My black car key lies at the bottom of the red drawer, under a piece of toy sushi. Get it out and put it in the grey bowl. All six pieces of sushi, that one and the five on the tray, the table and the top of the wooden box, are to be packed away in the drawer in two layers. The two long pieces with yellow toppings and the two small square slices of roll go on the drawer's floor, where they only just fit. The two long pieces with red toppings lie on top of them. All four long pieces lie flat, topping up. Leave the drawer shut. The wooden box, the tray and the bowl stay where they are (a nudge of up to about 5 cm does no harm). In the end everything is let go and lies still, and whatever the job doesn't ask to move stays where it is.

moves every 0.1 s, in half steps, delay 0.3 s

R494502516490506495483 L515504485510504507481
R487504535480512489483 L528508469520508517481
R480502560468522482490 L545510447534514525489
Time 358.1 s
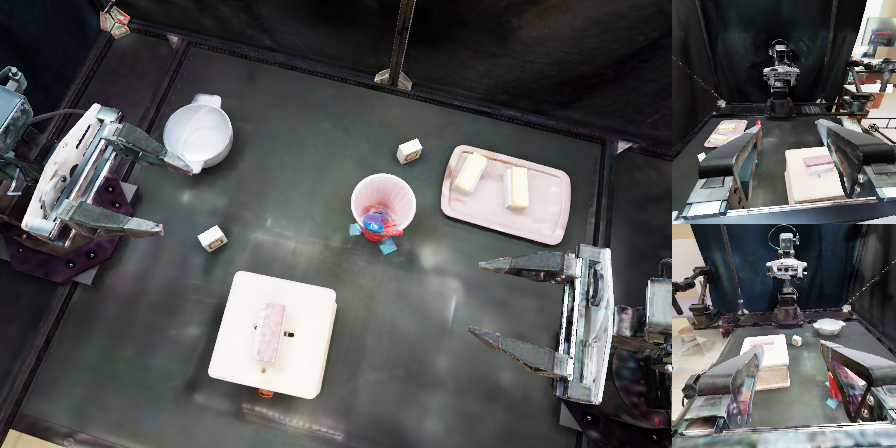C571 R532613273404504526526500597061 L456605295596493472471493404061

R480496581459530481500 L553508432542520529500
R484500590455534480500 L554514426545524533500
R489502591453536480500 L551516423547526532500
R497512597448542478500 L548526413556532534500
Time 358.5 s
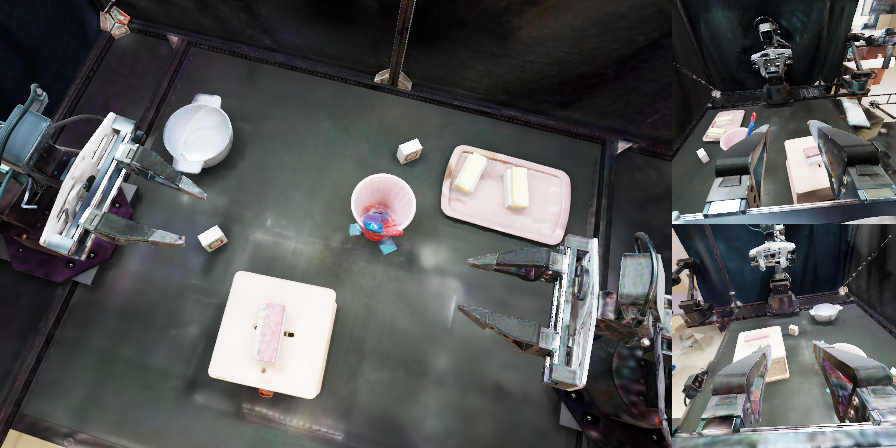C571 R530616279407516532534510594045 L461609289594510467466503406042

R502516606445548474500 L545534406563538536500
R514526613444552472500 L538544401567542539500
R521534615442556473500 L532550403567542539500
R532542609442560473500 L521552408567544537500
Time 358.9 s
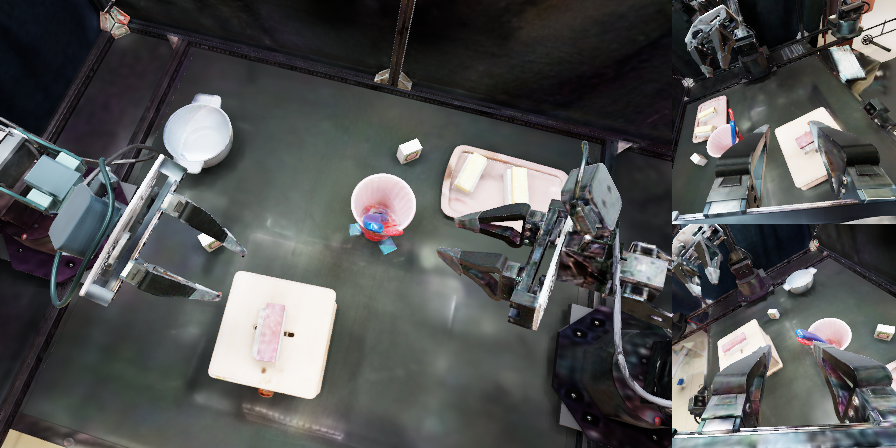C571 R529620294420542542557533576045 L469616275581543460447523418042

R538548603442560473500 L512552413567546537500
R547554597445560474500 L499554419567546537500
R553558591445562474500 L490552424567546537500
R559560583445562474500 L479550429566546535500
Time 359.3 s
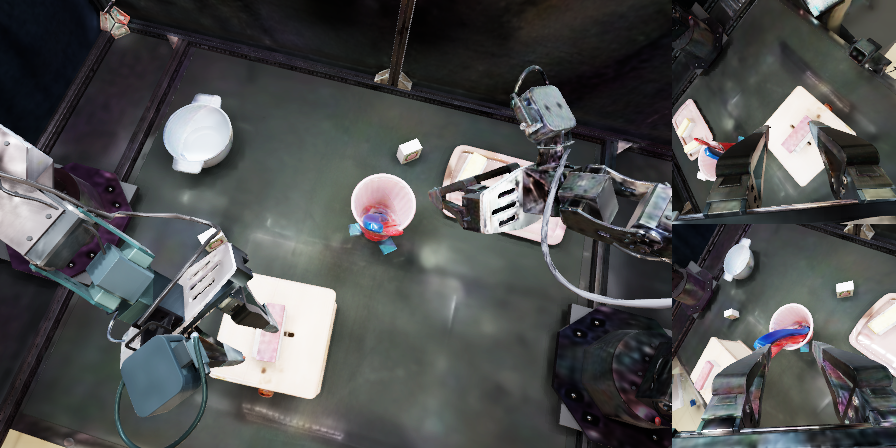C571 R533630312447573543584540536045 L474629259554578468421535450042

R566562577446564472500 L470548434564546535500
R570562567449562473500 L462542442562544534500
R571560558450560473500 L458534450558540533500
R558550543463548480500 L465516464543530525500
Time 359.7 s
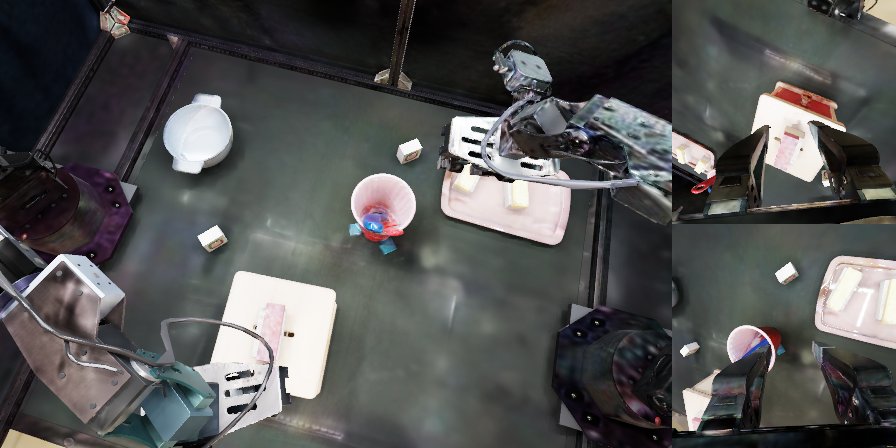C571 R542644325477593527595527488045 L472643246526597496404525490042

R545544533475536484500 L472502475530520516500
R523536522490520493500 L487486485512510507500
R510530514499508498500 L498476492
R503510512 L503468495
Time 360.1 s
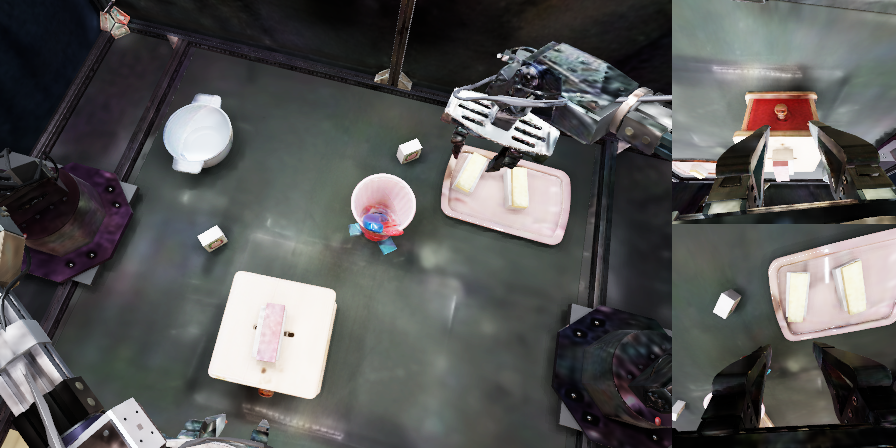C571 R554658333499600502588502452045 L465653239507596526402503518042

R506498507 L503470497494500495500
R507492504 L503470495494500495500
R507490504 L503470497494500495500
R507490504 L503472497496502495500
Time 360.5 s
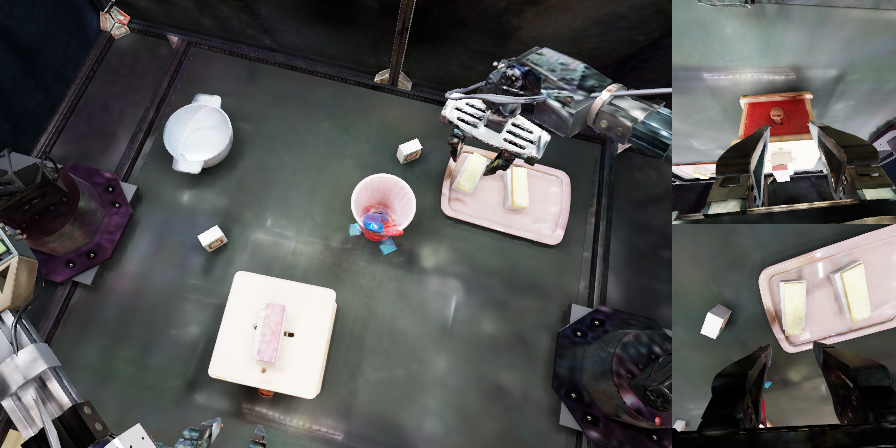C571 R555664334501600498586498448045 L464654238505595531402499521042

R507490504 L501474498
R507490504 L501478498
R505488503 L499488496
R502490501 L499494498
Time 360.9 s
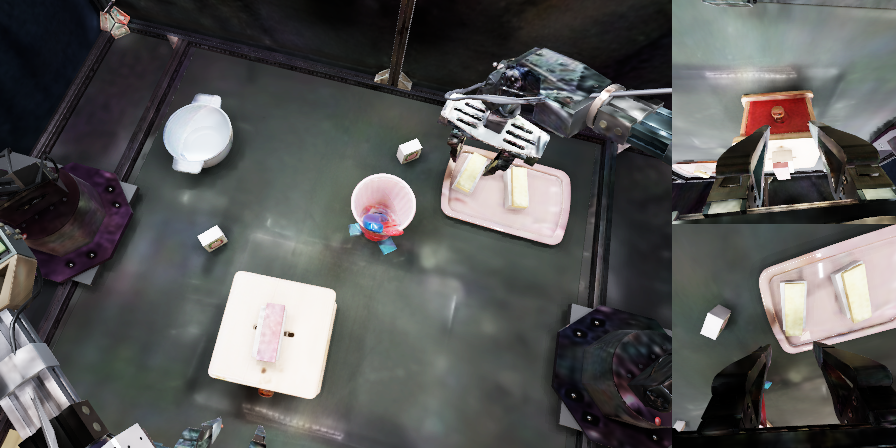C571 R555664334501600499586498448045 L464653238506595530402500521042

R502492499
R500494500
hold
hold
